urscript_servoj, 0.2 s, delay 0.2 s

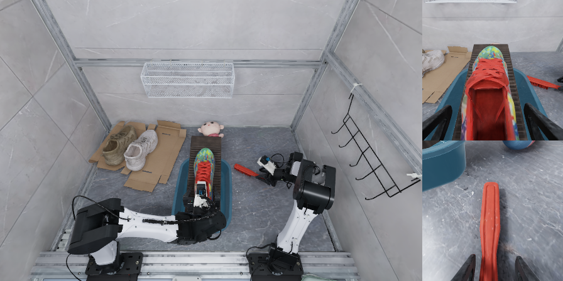R joints -20 114 61 -24 -52 -74, 388 -303 35, 40 69 -61, 87 -50 0, 44. L joints -80 100 54 3 -73 -42, 232 -25 170, 98 -2 -21, -2 -100 0, 94. Camera -129 -52 899, 65 -1 -76, 0 -100 1
servoj([-0.3414, 1.9984, 1.0691, -0.4141, -0.8994, -1.2879]) # right
rq_move(135) # right
servoj([-1.3903, 1.7439, 0.9365, 0.0550, -1.2707, -0.7270]) # left
rq_move(1) # left

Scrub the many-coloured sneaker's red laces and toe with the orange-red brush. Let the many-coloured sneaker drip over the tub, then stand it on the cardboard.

servoj([-0.3210, 2.0249, 1.0308, -0.3460, -0.8694, -1.2521]) # right
rq_move(137) # right
servoj([-1.3559, 1.7787, 0.9151, 0.1504, -1.2288, -0.6787]) # left
rq_move(0) # left
